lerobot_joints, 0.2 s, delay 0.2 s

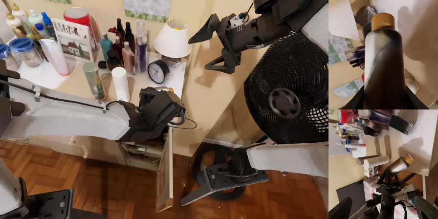R joints 5 69 78 -65 -35 42, 268 -189 286, 40 61 -69, -26 -64 -72, 91. L joints -70 108 61 1 -55 60, 276 -50 114, 91 -10 -41, -38 21 -90, 51. Camera -82 5 557, 55 -18 -82, -18 -98 9
{"right_j1.pos": 5.0, "right_j2.pos": 69.3, "right_j3.pos": 78.0, "right_j4.pos": -64.9, "right_j5.pos": -34.8, "right_j6.pos": 41.7, "right_grip.pos": 99, "left_j1.pos": -70.1, "left_j2.pos": 107.8, "left_j3.pos": 61.1, "left_j4.pos": 1.4, "left_j5.pos": -54.8, "left_j6.pos": 59.9, "left_grip.pos": 55}

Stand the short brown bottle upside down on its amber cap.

{"right_j1.pos": 2.4, "right_j2.pos": 73.4, "right_j3.pos": 90.7, "right_j4.pos": -73.2, "right_j5.pos": -30.6, "right_j6.pos": 33.6, "right_grip.pos": 100, "left_j1.pos": -69.6, "left_j2.pos": 113.8, "left_j3.pos": 84.4, "left_j4.pos": -31.7, "left_j5.pos": -55.1, "left_j6.pos": 79.9, "left_grip.pos": 11}
